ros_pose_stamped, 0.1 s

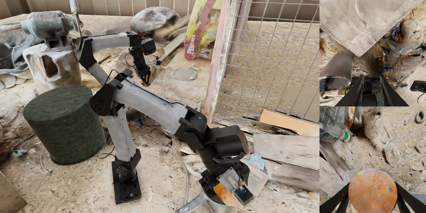R 288 -457 165, 43 -37 -82, -90 -14 -41, 88. L 185 250 174, 19 -9 -98, 19 -97 13, 36. Camera 1 -685 695, 22 77 -59, 96 -28 0
right_pose: {position: {x: 0.2885, y: -0.4575, z: 0.1654}, orientation: {x: -0.695, y: 0.654, z: -0.297, w: 0.015}}
right_gripper: {position: 0.0878}
left_pose: {position: {x: 0.1846, y: 0.2500, z: 0.1744}, orientation: {x: 0.989, y: 0.101, z: 0.091, w: 0.055}}
left_gripper: {position: 0.0361}

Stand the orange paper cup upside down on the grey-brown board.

right_pose: {position: {x: 0.2870, y: -0.4594, z: 0.1724}, orientation: {x: -0.687, y: 0.647, z: -0.330, w: -0.028}}
right_gripper: {position: 0.0853}
left_pose: {position: {x: 0.1534, y: 0.2738, z: 0.1764}, orientation: {x: 0.990, y: 0.123, z: 0.070, w: 0.025}}
left_gripper: {position: 0.0356}
